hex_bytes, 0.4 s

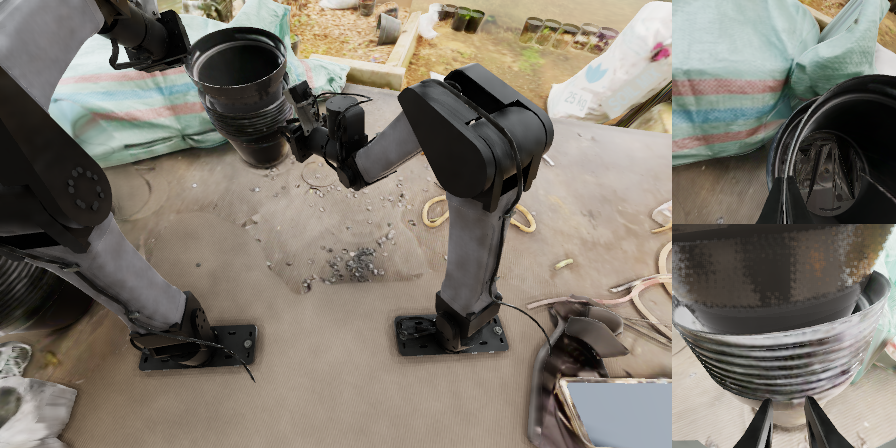R -107 418 514, -76 17 63, 64 1 77, 26. L -292 291 556, 5 69 73, 97 -22 14, 3. Camera 555, 1 85 52, 100 -1 0

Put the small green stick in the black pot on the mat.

805801803800800800B889228876027BB965838FFF
